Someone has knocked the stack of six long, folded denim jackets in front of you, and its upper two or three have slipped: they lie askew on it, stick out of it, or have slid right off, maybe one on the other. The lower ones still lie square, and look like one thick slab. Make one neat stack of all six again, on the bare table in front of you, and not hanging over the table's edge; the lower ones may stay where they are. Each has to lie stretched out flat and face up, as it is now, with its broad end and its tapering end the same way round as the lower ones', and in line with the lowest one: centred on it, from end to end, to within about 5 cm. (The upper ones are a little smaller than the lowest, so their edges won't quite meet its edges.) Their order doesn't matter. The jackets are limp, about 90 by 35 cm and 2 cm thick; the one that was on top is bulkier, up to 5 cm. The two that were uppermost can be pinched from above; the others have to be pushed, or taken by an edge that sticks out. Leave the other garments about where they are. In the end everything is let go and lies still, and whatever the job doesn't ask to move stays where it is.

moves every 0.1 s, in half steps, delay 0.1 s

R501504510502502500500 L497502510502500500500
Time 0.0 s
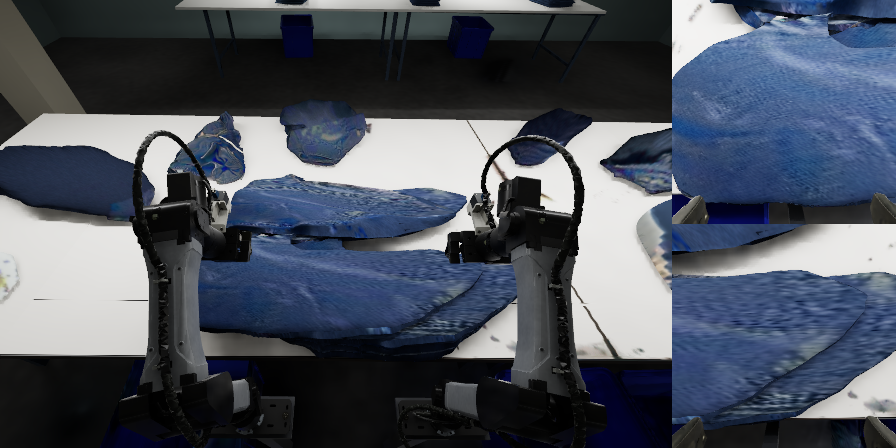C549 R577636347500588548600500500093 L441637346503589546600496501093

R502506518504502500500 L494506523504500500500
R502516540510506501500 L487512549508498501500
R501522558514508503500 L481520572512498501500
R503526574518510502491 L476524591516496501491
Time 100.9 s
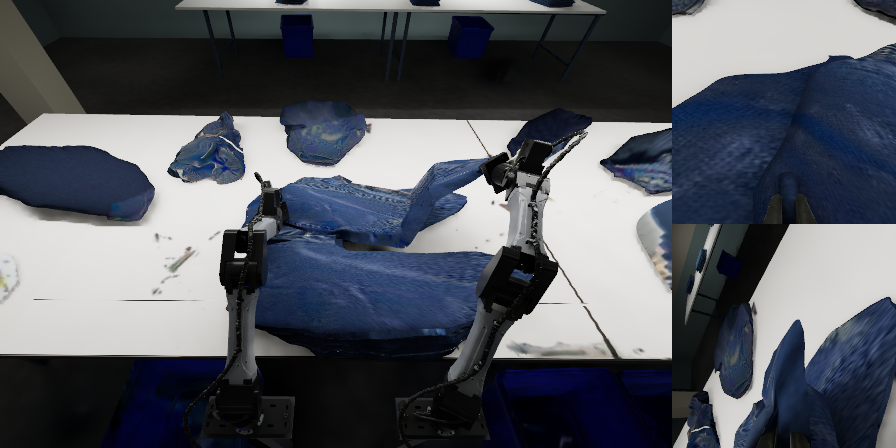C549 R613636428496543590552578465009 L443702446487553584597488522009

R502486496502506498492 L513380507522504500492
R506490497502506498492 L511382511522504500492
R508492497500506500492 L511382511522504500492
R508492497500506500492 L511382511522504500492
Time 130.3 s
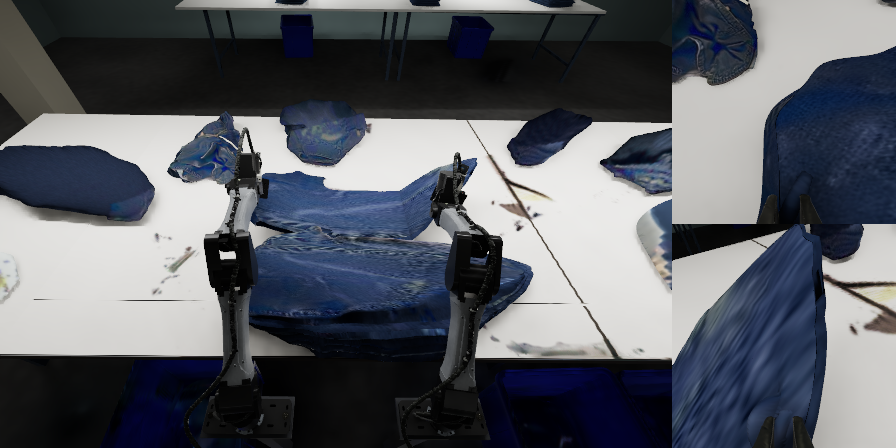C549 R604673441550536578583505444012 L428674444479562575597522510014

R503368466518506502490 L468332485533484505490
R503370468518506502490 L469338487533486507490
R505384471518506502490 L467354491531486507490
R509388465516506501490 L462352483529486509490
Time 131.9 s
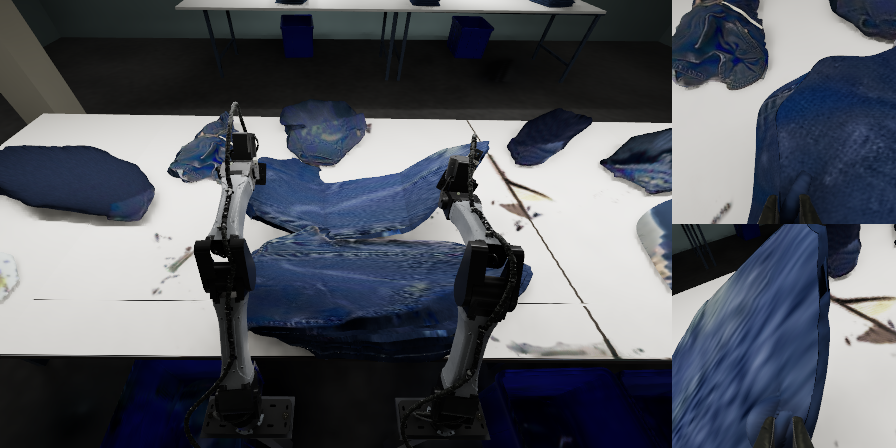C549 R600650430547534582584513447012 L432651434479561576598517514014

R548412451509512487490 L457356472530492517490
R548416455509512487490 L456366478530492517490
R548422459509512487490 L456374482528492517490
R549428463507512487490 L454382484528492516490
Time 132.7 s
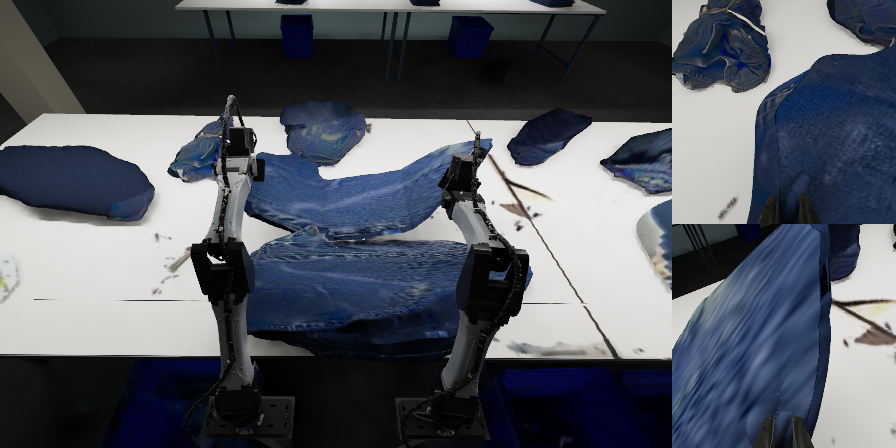C549 R600646428546533582584514447012 L432644431479560577598517513014

R545444470505512487490 L457410492523490514490
R540456476503510488490 L458438500519490510490
R535470483501510490490 L462468506513488507490
R533480485501510490490 L469486511510488503490
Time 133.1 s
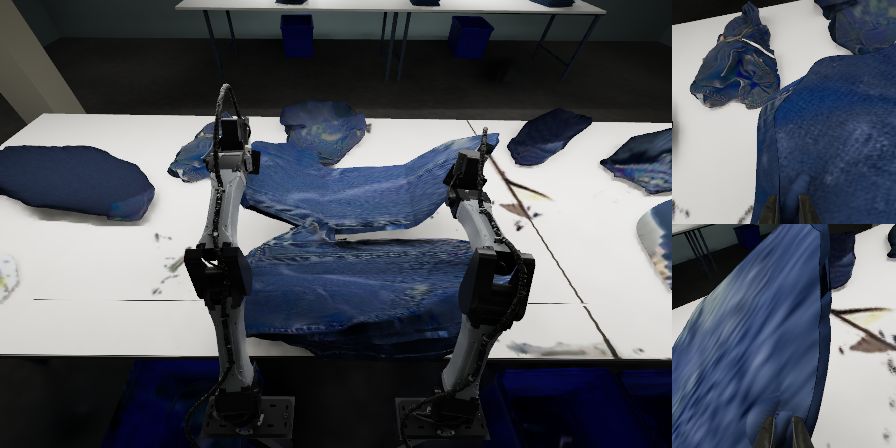C549 R601641426547531583584515447012 L431633429477553581597522512014

R533480487501510490490 L471490513510488501490
R533480487501510490490 L471492513510488501490
R533480487501510490490 L473492511510488501490
R533480487501510492490 L473492511510488501490
R533480487501510492490 L471494511510486499490
R533480487501510492490 L471494511508486499490
R531478487501510492490 L473494511508486499490
R531478487501510492490 L473494511508486499490
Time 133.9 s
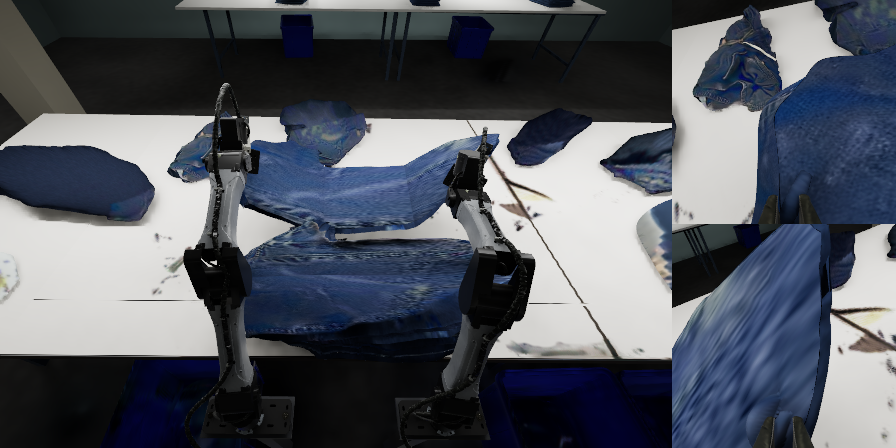C549 R601641426547531583584514447012 L430633429477553582597523512014

R531478487503510492490 L473496511508486499490
R531478487501510492490 L473498511508486499490
R531478487501510492490 L471498511508486499490
R531476489505510491490 L471496515510486499490
R529474493507510491490 L472494519512486499490
R528474499509510491490 L472494527516486501490
R526474504513512493490 L473494535518486500490
R521476512517512492490 L476496544522486500490
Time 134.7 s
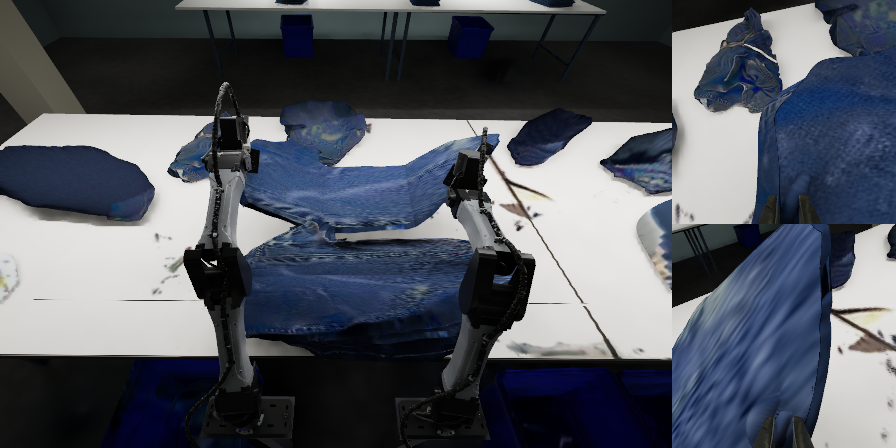C549 R601641426547531583584514447012 L430632429477552583597523512014

R520480520518512494490 L477500552524486500490
R516486525518512494490 L479508558526486498490
R513498531518510496490 L480520564524486496490
R511504537516510497490 L480534568522484494490
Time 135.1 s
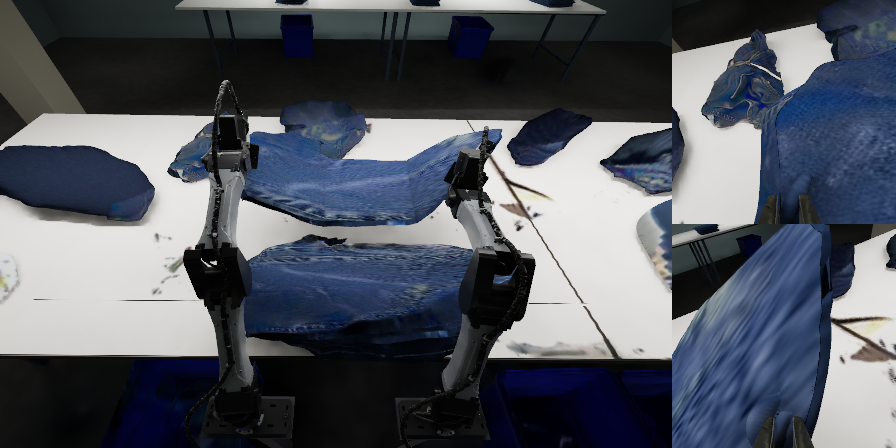C549 R602638427548526584584516448012 L430627432477544587596525513014

R510510539516510499490 L481546572519484492490
R509508533512510499490 L480552564515484493490
R509504529512510499490 L481544560517486492490
R511496529514510499490 L481534554519486492490
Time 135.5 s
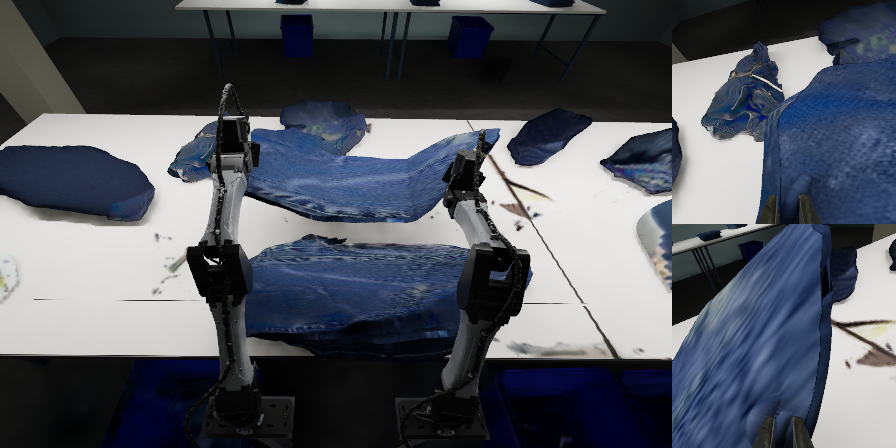C549 R602640430548524585584516448012 L430629437477540589596525514014

R511492529514510499490 L481532554519486492490
R513498529514510501490 L479544556515486491490
R513506527510510501490 L479556556513486491490
R510514525508510501490 L481558550511486491490
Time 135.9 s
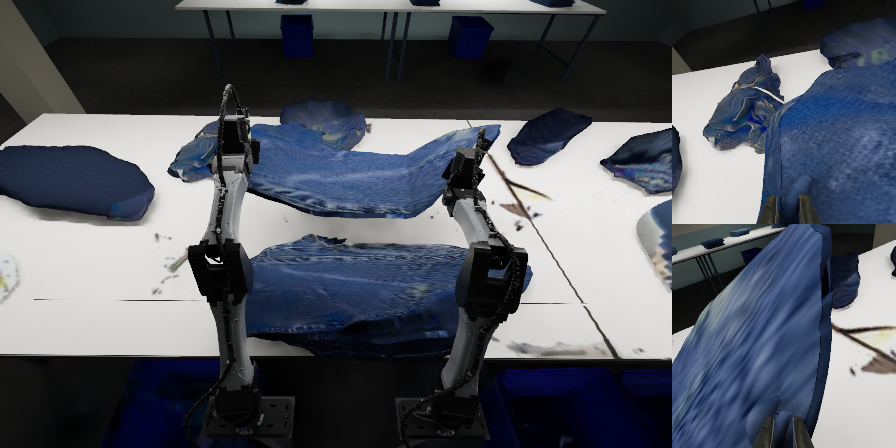C549 R602638432548521585584518449012 L429627439476534591596525516014

R510512523508510501490 L480552544509486491490
R510508519510510501490 L482550540509486489490
R512506517510510501490 L481552538507486489490
R512506517508510501490 L481552536507486489490
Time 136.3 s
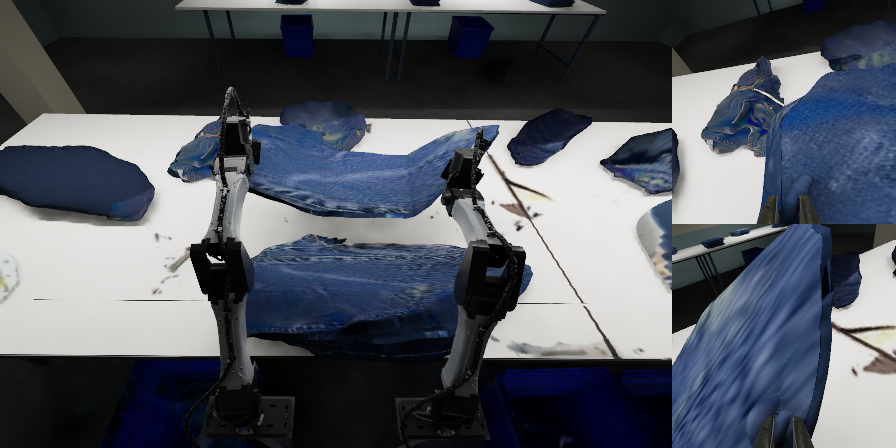C549 R602639434548521585584518449012 L429628441476533591596525516014

R512506517508510501490 L481552534505486489490
R512506517508510501490 L481552534505486489490
R511506511508510501490 L483554534505486489490
R514502503506510501490 L485556534503488490490
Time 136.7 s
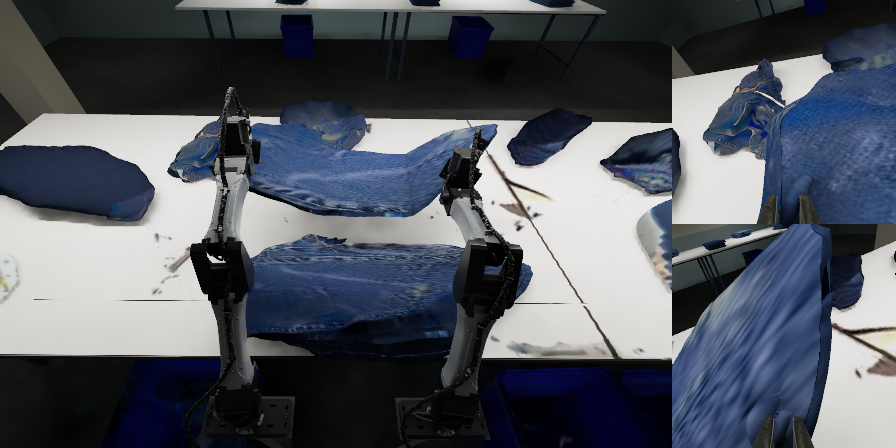C549 R601640436548520586584518449012 L429628442475532592595525517014

R516494497506510501490 L486548527503488490490
R514488495506508501490 L488534517503488492490
R512488495506506501490 L488512505503490494490
R510490497504504502490 L488498499504490498490
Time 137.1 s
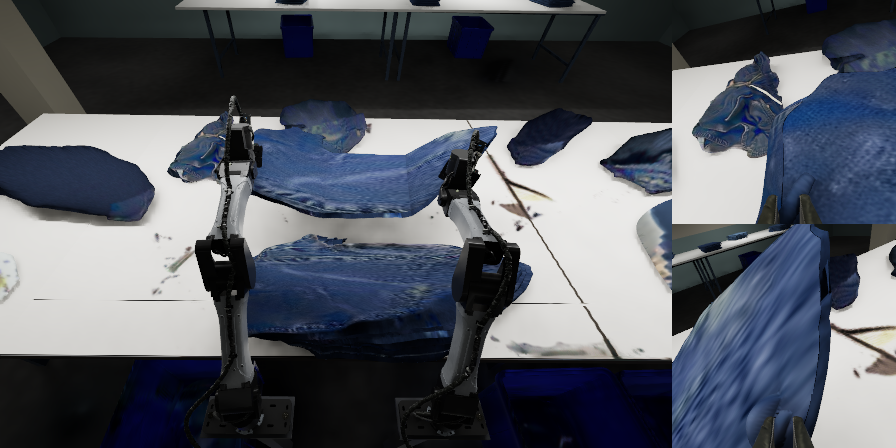C549 R602641436550519584583518447012 L428635446475532591596521519014

R506492497 L489500495500492500490
R504496498 L489506493496492502490
L489510493494492503490
L489510493494492503490
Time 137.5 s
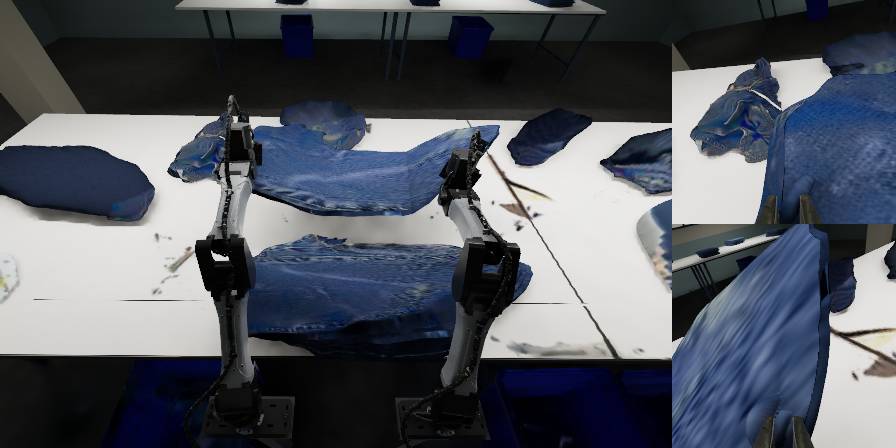C549 R602640436551518584582519446012 L428633446475530592596518520014

L489510493494494503490
L489510493494494503490
L489510493494494503490
L489510493494494503490
L489508493494494503490
L489508493494494503490
L489506495496494504490
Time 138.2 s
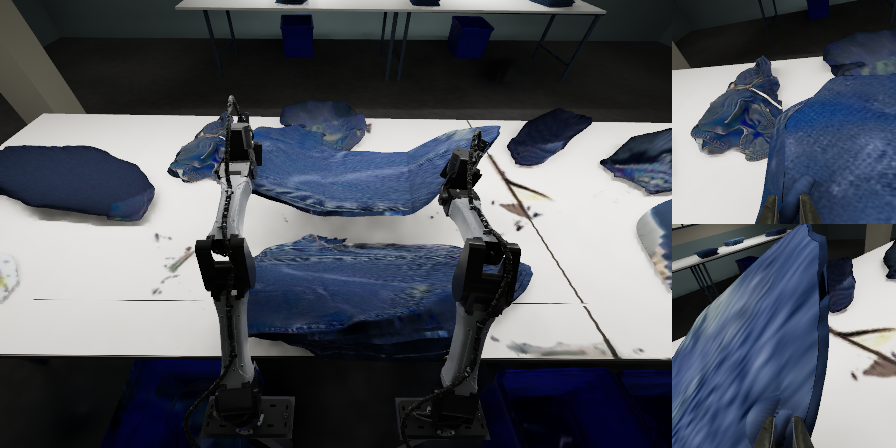C549 R603640436552518584582519445012 L428634446475531592596518520014

L491502495498494504490
R496498500 L492500497498494504490
R496498500 L492498497500494504490
R496496500 L492494497500494504490
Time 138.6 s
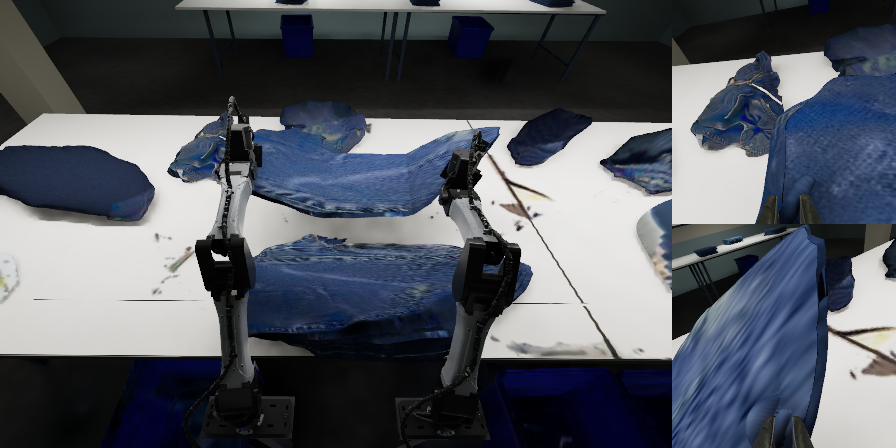C549 R603641436552519584581519445012 L428635446474532591596518521014

R496496502 L492494497500494504490
R496496500 L492494497500496504490
R496496500 L492494497
R496496500 L492494497
R496496500 L494494497
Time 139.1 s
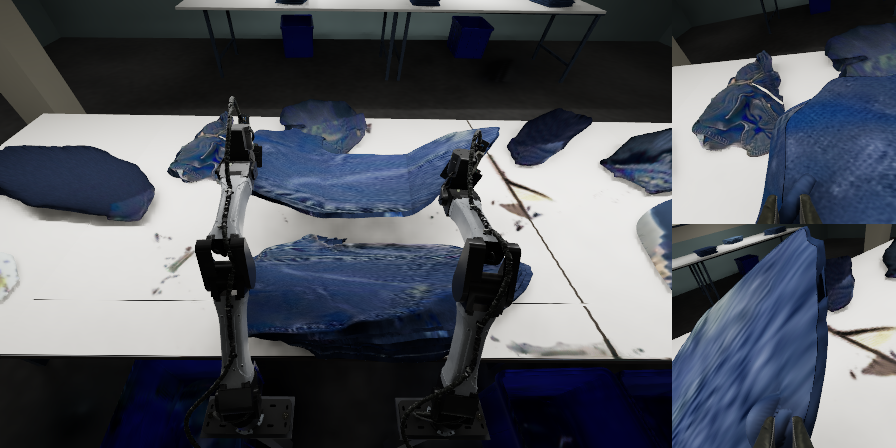C549 R603641436552519584581519445012 L428635446474532591596519521014

R496496500 L494494497
R498498500 L494494499
L494494499
L494494499
L494494499
L494494499
R500496496500500498490 L493494493498496500490
R501494492496500496490 L495492484496496502490
R506484479493500493490 L493482472492494503490
R509476469489500489490 L492474459490494503490
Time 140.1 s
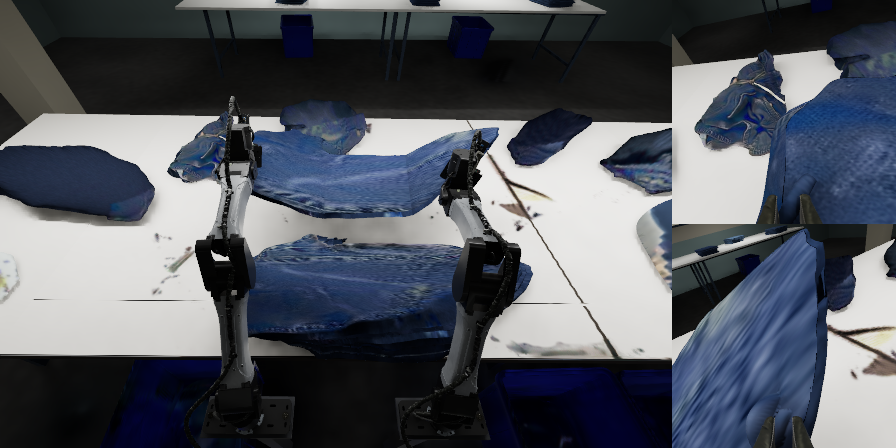C549 R603641436551519584582519446011 L427636446473533590596520521014

R514462453489500487490 L492458438488494503490
R518448438489500485490 L493436420488492505490
R525446427491498485490 L497432404488492505490
R531454421491498487490 L500446396484490503490
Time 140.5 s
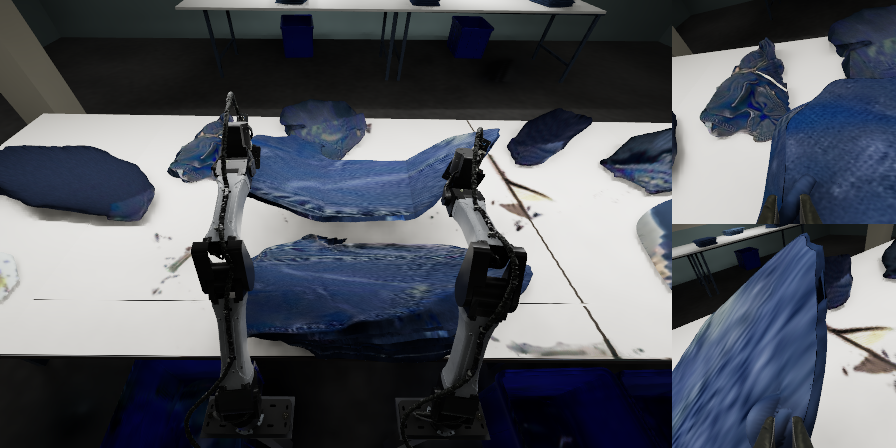C549 R603637431551521584583515446011 L427632439472538588595522521014

R526474437489498489490 L500474416484492503490
R524492439487498489490 L503498419480490502490
R520504440485496491490 L504516417476490500490
R519512440483494492490 L506524417474490500490
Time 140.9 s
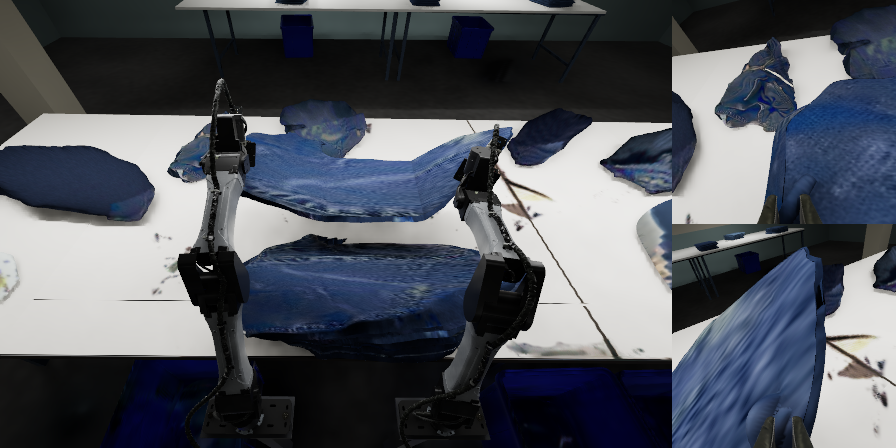C549 R606631421551520584584513447011 L428623426471541586595523521014

R520500436485494491490 L510516409474490498490
R522488432489494491490 L511504403478490498490
R520486436491496491490 L510504409480490500490
R520486432491494491490 L511504405480490500490
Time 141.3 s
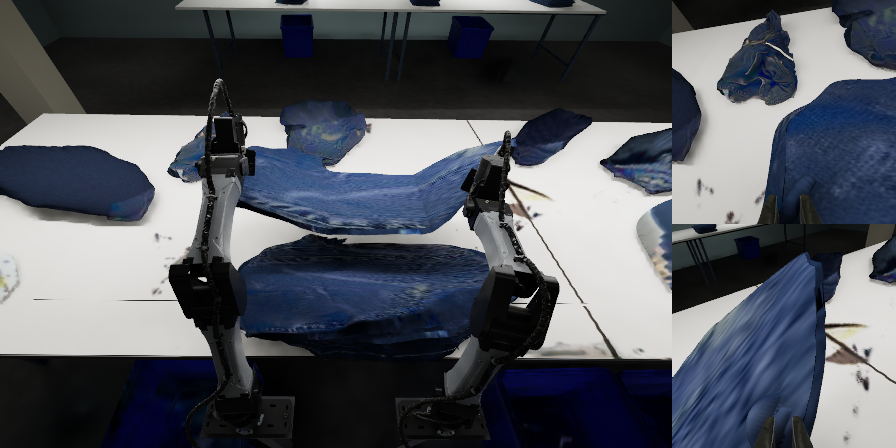C549 R609632411548526584585510448011 L430624414470550581595524521014

R522490432491494491490 L513508404478490500490
R519496440491494491490 L510518417478490500490
R518500438493494491490 L512522413480490502490
R516502438495492488490 L511526407480490502490
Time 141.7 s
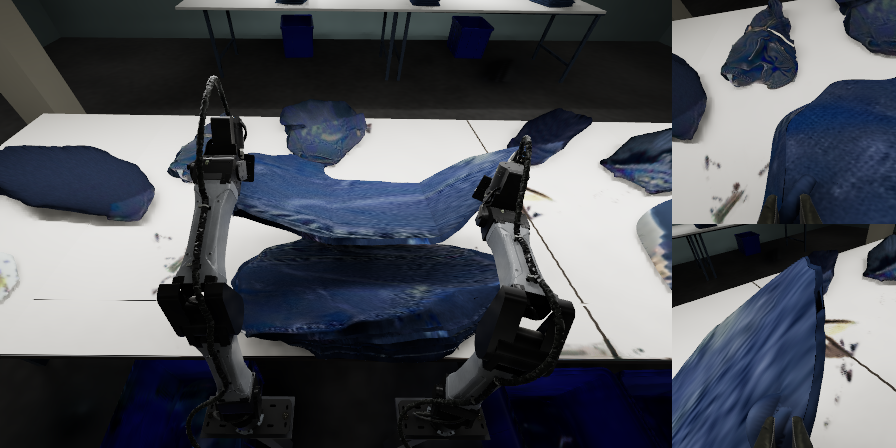C549 R612630401547527584585509449011 L433620402469554579595523521014

R513504447495492488490 L508528417482490504490
R513500447497492488490 L508526415482490504490
R513498447499492488490 L510530411484490503490
R511502451499492488490 L508536417482490504490
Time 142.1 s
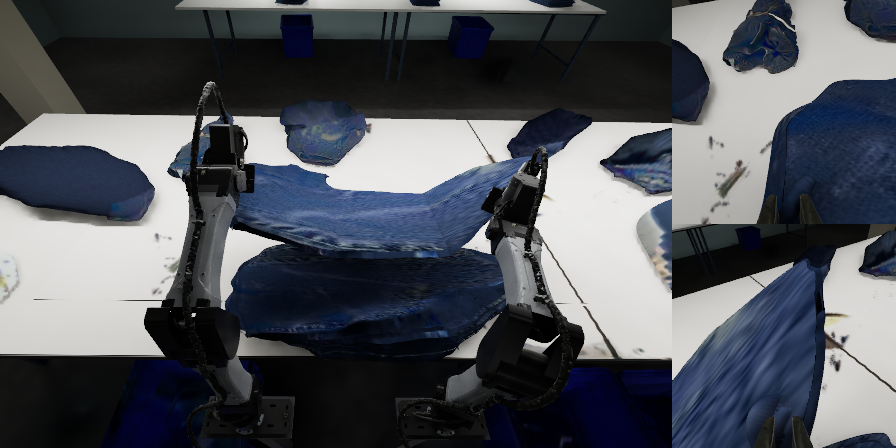C549 R615631391546529584586508450011 L435620391469557576595523522014

R511504451499490488490 L510538411482488504490
R511502449499490488490 L510538409480488504490
R512504453499490488490 L510544415480488506490
R509502451499488488490 L508544409478488506490
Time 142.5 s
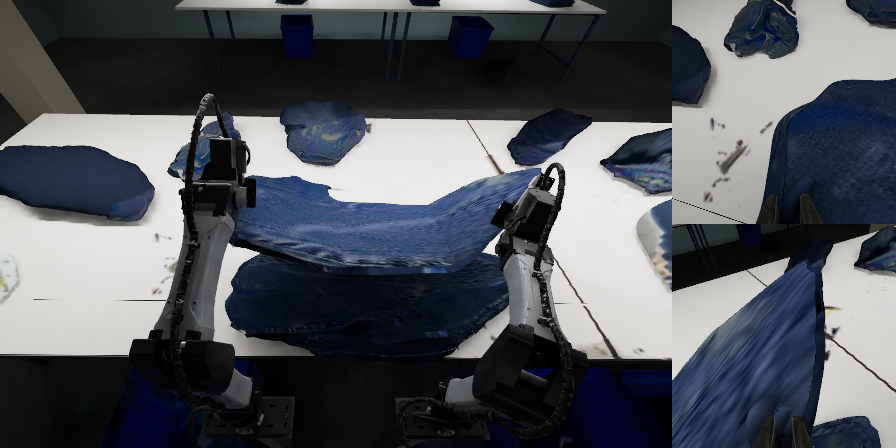C549 R618633381545531584587508451011 L438621379468559574595522523014

R509502451499488488490 L507544403478488506490
R506504457499488488490 L506546409476488506490
R508506453501488486490 L507548405479490508490
R511508451502488484490 L509552403479490508490
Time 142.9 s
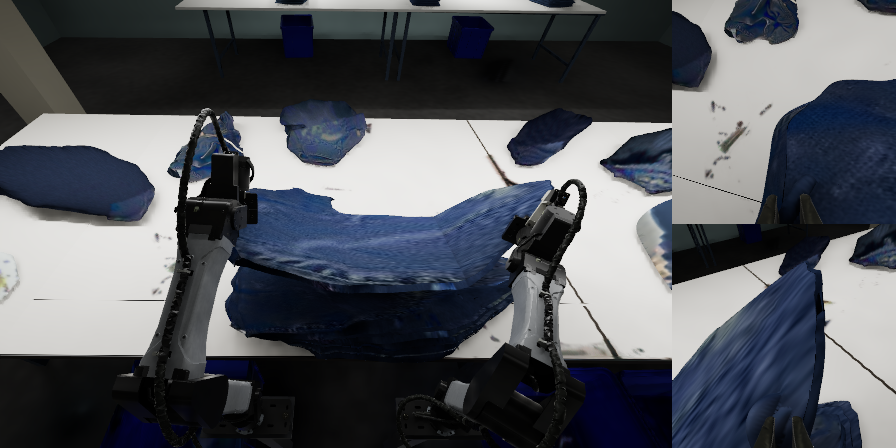C549 R621635371544531584587508451011 L441622367468561573595521524014

R514522455502490484490 L512568415478492506490
R513526467504492484490 L511574429478494504490
R507540489505490487490 L508592453480498502490
R504550504505490491490 L507604471480502498490
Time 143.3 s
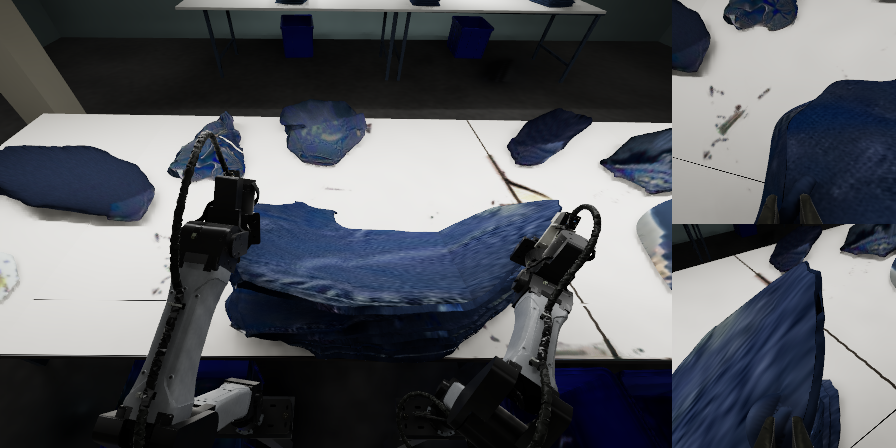C549 R624643360545534582586508450011 L443626356468562572595519525014

R501524514507490489490 L506584483484502499490
R504526520508490495490 L505580491487504491490
R508530523506490501490 L506580497491506485490
R508534525506490501490 L506576497490508483490
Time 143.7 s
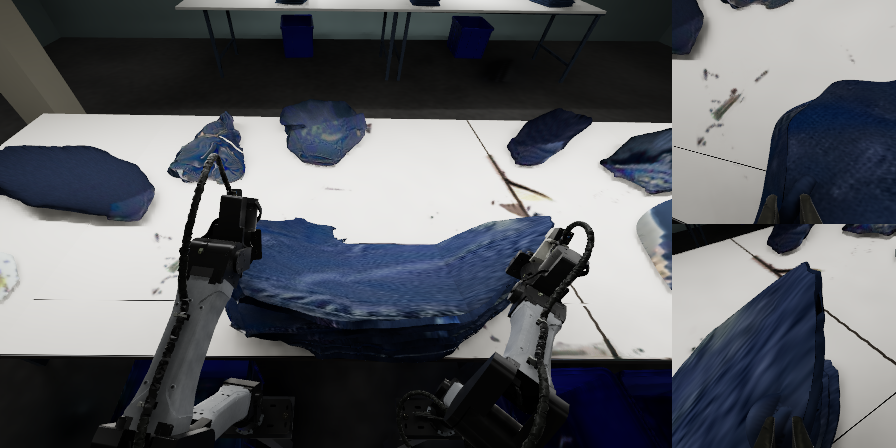C549 R625652357543539581586510450011 L442637354469565569595519525014

R510552523501492510490 L506582495490508481490
R510560523501492514490 L506586497492510477490
R508538523505490508490 L512570499494510480490
R508542523503490510490 L514566499496510478490
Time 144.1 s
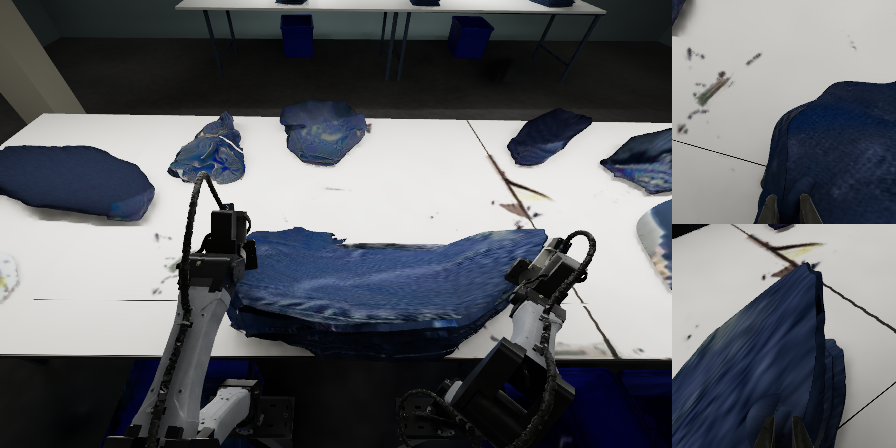C549 R627662357540546579584517448011 L439647352473569567596511527014

R506546524501490512490 L514568501498510476490
R504558524499490516490 L514582499496510474490
R502562524499488516490 L516582501497512472490
R498558526499488516490 L520576504498512474490
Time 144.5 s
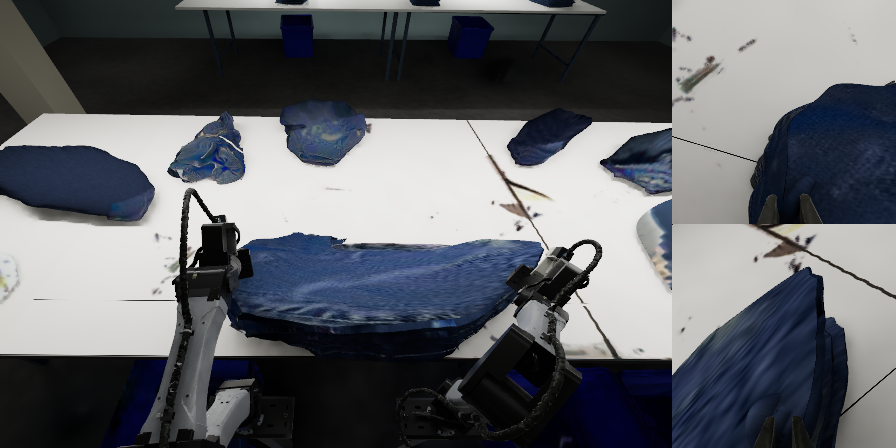C549 R630670356536552577580526445011 L437655351478571567596502529014

R494554527499486514490 L524572504498512474490
R492544527499484510490 L526562504496514478490
R491536529501484506490 L528560501494514480490
R489530529500482502490 L528560499492514481490
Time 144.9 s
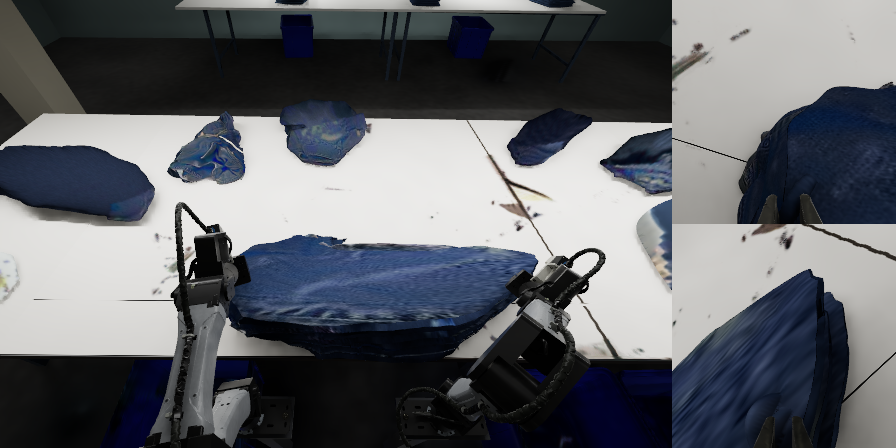C549 R631677355532558575575533442011 L435661351483570569595493531014

R489524531502482502490 L528560497490514483490
R489522531502480500490 L528560495489514485490
R489516531504480498490 L530554495487514487490
R491514531504480496490 L527554491485514489490
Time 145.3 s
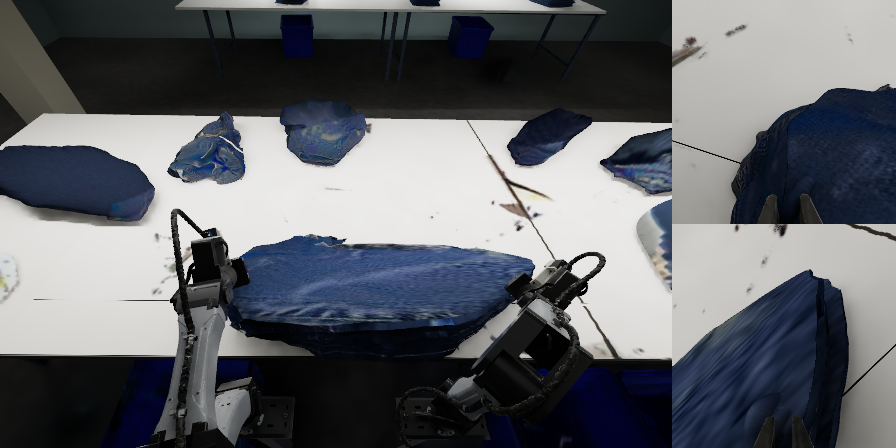C549 R631681355530561573572536441011 L434664351486570570594488531014

R491512531504480496490 L527556487485512489490
R491514531504480496490 L525562486483512490490
R491510533503480494490 L525558488483512492490
R491506533503480492490 L525556488483512492490
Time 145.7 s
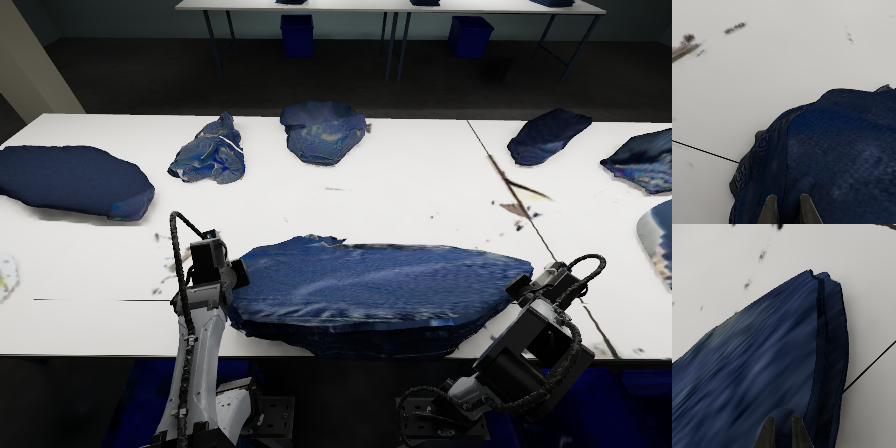C549 R631682355529562573571537441011 L434665351486569571594487531014

R491504533503480492490 L525552488483512492490
R491502533503480492490 L525552488483512492490
R491502533503480492490 L527552487483512492490
R491502533503480490490 L527552487483512494490
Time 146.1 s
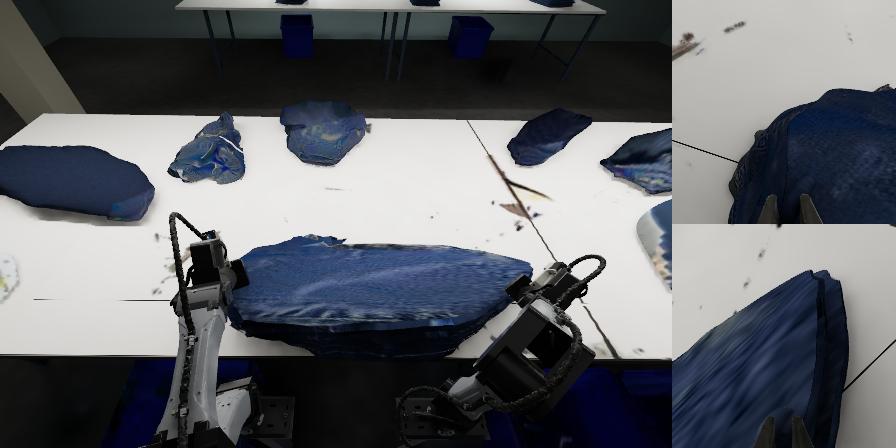C549 R631683355528562573571537441011 L434665351487569571594486531014

R491502533503480492490 L527552487481512494490
R491502533503480490490 L527552487481512494490
R491502533503480492490 L527552487481512492490
R491502533503480492490 L527552487481512492490
R491502533503480492490 L527552487481512494490
R491502533503480492490 L527552487481512494490
R491502533503480492490 L527552487481512494490
R500500500500500500490 L500500500500500500490
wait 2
R498500504 L502508500
R501500506 L502512498
R501500506 L502514498494500499490
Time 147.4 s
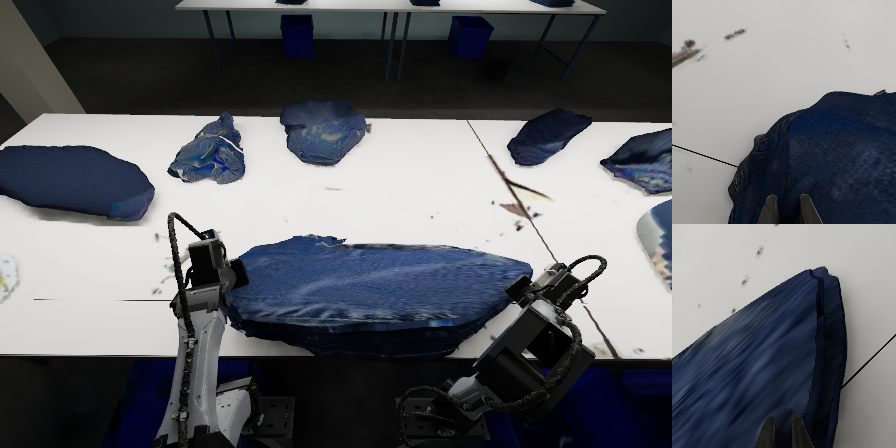C549 R631683354528563572571537440011 L434663351486567573594486531014

R501500508 L502514498494500499490
R501498508 L502514498494500499490
R501498508 L504514498494500499490
R499496516 L504518498494502499490
R498496522 L506522497494502499490
R499494528 L506526497492502499490
R499492536 L508530497492502499490
R499492534502498498523 L508532497492502499520
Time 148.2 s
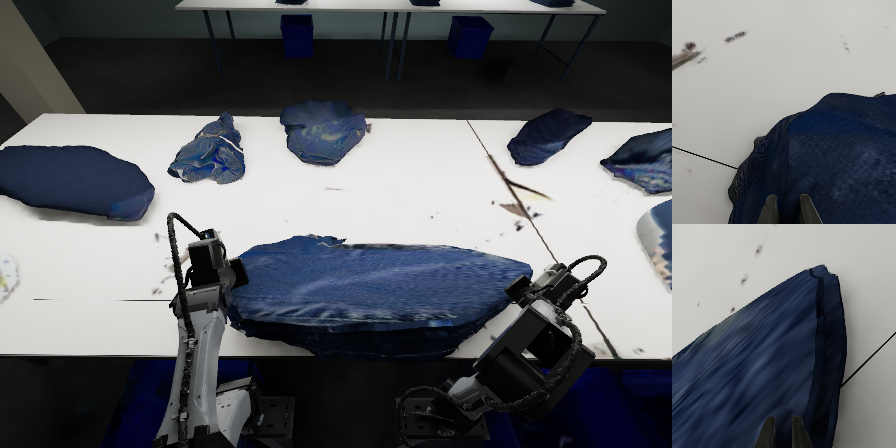C549 R631683354528563572571537440011 L434663352486567573594485531014

R499494532504498498523 L508532495492502499520
R496500526502498500518 L514536495490504497517
R466524525499490512500 L566558494480528482500
R452536525498486520500 L588574494475538474500
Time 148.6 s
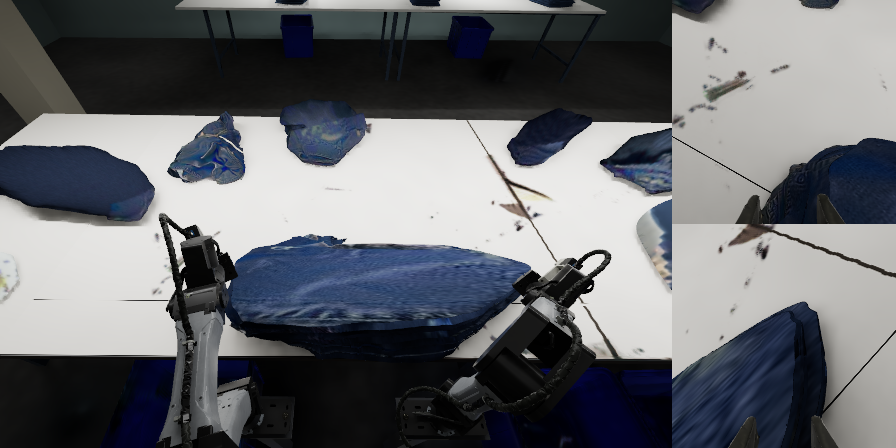C549 R638678355540559571570530435032 L423657352465558574588493547033

R448536527498482522500 L596580493473542470500
R450536525498484520500 L594580491473542470500
R457530518500486518500 L583574488473538470500
R472508507499492514500 L571548485477532474500
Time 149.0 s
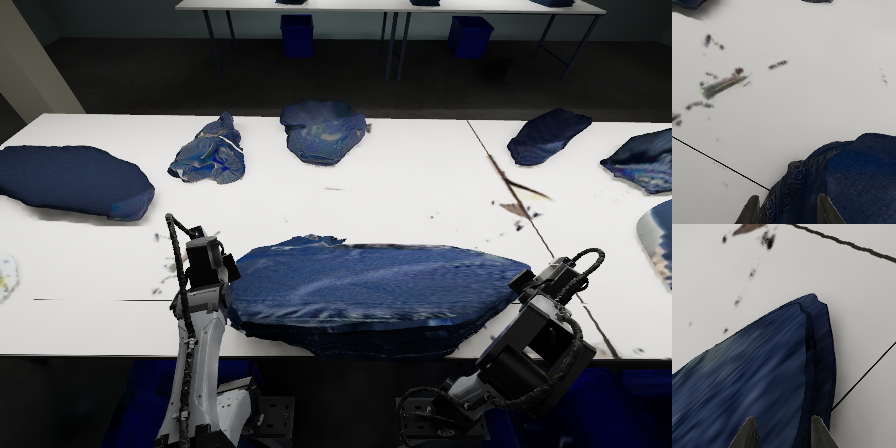C549 R635680357535561571571532438032 L425660352468561573589494544033

R486492497501496510500 L559520486486528477500
R495464488499498506506 L551482487492524481500
R502436484500500502506 L545448490496522482500
R508416479500498496508 L549424489499526488500
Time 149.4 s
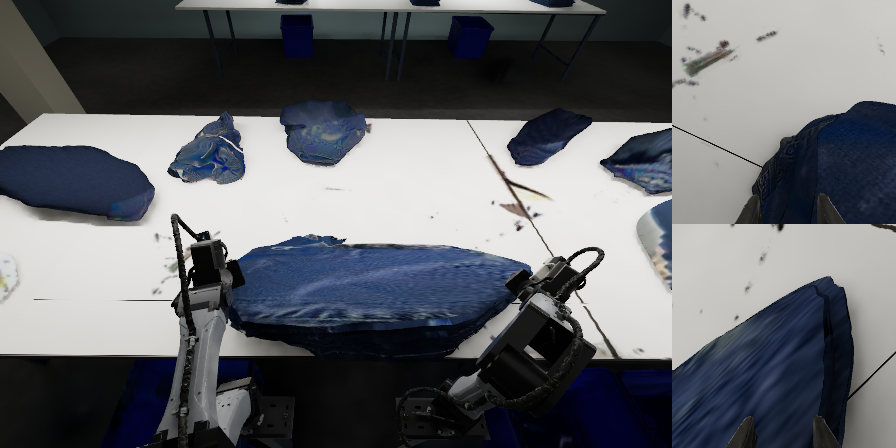C549 R632680357529563572571536440036 L429663350474568569591493541033

R510410475499496494505 L557426485497530492500
R510430475493490493507 L574458477490540499500
R508452475489486491505 L586480470484548503500
R506470477485482489507 L591492465483554510500
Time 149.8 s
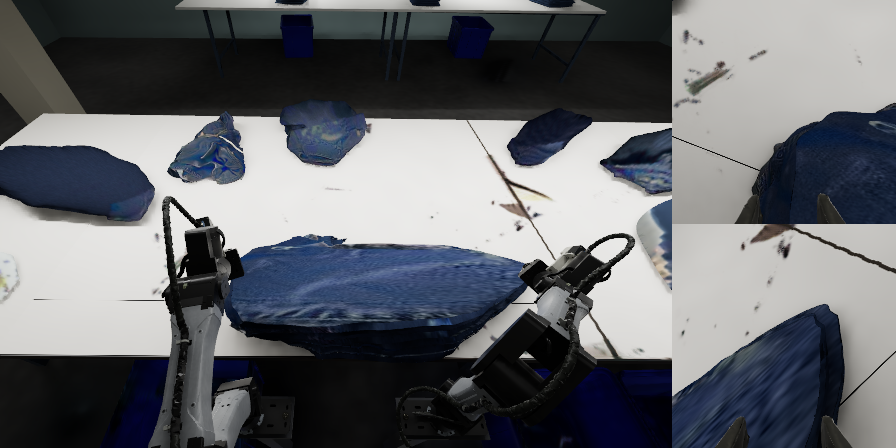C549 R635667356530562573573535441045 L433652350478566571594496533033

R506478479483480488505 L589490466483554516500
R510480481483478488507 L589490466486556519500
R512484483481478488505 L585488466486554521500
R512488483481478488507 L581490464486552521495
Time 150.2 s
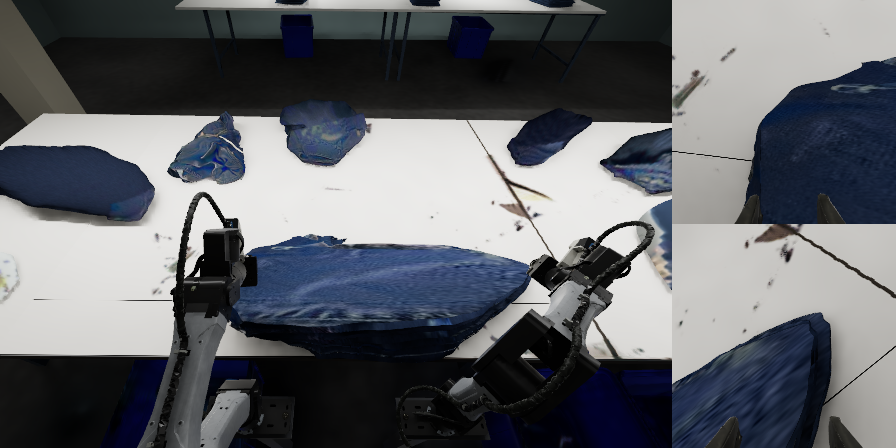C549 R638661354528564572579527445054 L444651347486569571599510510033

R510488483481478488505 L579488463486552521495
R510486481481478488507 L577490463486552521494
R512486481481478488505 L575490461484552522500
R512486481483478488507 L575492461484550524495
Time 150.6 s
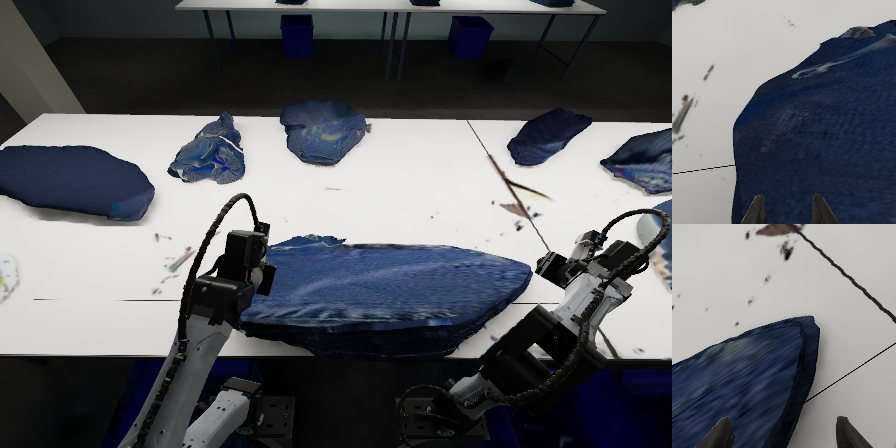C549 R641658353526567569585517451062 L455649344491571570596525487027

R512488481483478488500 L575494461482550524500
R510488483483478490506 L573500459480548524495
R510488483483478490500 L566502458480548524500
R509490485483480492505 L560506452480548524495
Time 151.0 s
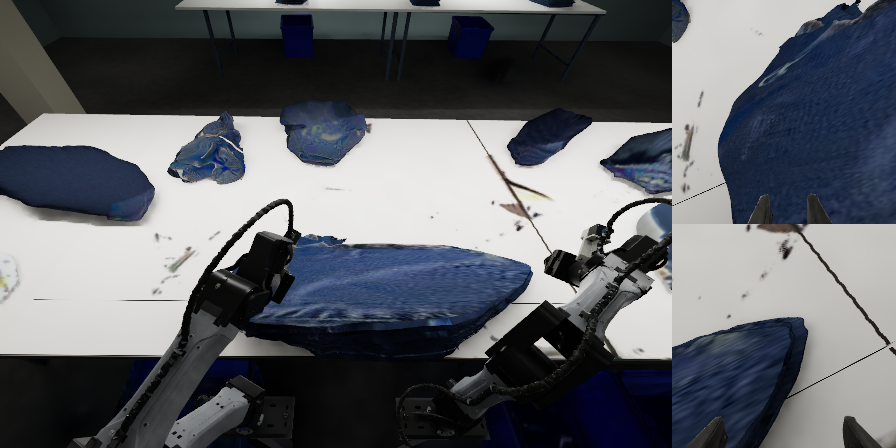C549 R644654351525570567590508458070 L467647341496573569585539464022

R504494484485482493500 L553508445480548526500
R499502486487486495500 L542516434478548526495
R497506486492490499500 L535522426478548526500
R497508488494494501500 L527528419477546528495
